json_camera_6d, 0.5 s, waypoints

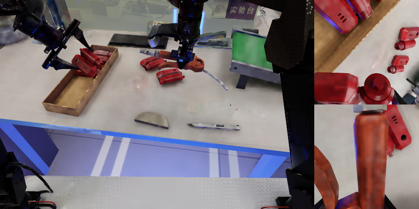R 81 -129 614, 0 60 80, 25 -78 58, 53. L -236 -145 662, 57 38 73, 61 -79 -6, 68. Camera 491, -2 -69 -73
{"right": {"position": [0.081, -0.129, 0.614], "rotation": [-0.969, -0.201, 0.147, 0.249, -0.776, 0.580], "gripper": 0.053}, "left": {"position": [-0.236, -0.145, 0.662], "rotation": [-0.556, -0.478, 0.680, 0.608, -0.791, -0.059], "gripper": 0.068}}

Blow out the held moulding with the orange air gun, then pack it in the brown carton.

{"right": {"position": [0.086, -0.054, 0.659], "rotation": [-0.995, 0.086, -0.053, -0.099, -0.728, 0.679], "gripper": 0.012}, "left": {"position": [-0.280, -0.108, 0.690], "rotation": [-0.806, 0.055, 0.590, 0.269, -0.854, 0.446], "gripper": 0.028}}
